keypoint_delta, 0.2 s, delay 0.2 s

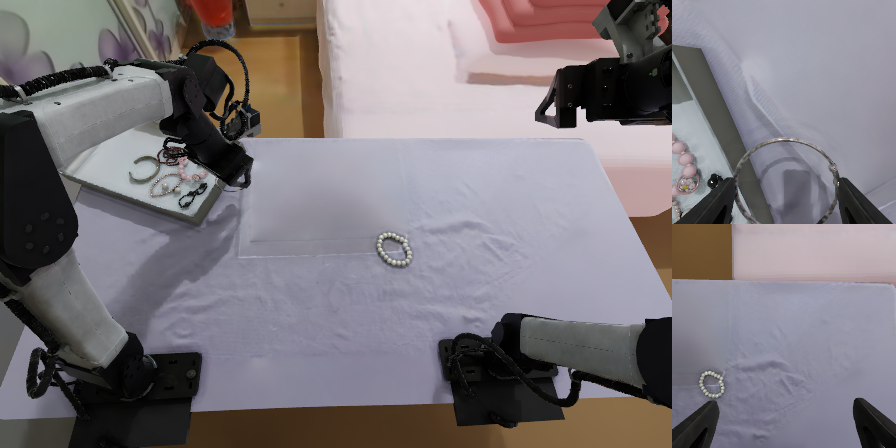R 334 309 331, -1 87 50, 100 -2 5, 94. L -199 550 393, 15 98 9, 81 -7 -58, 70. Camera 617, 2 89 45, 100 -3 0

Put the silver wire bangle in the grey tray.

R500500500 L384471554441500596489488489
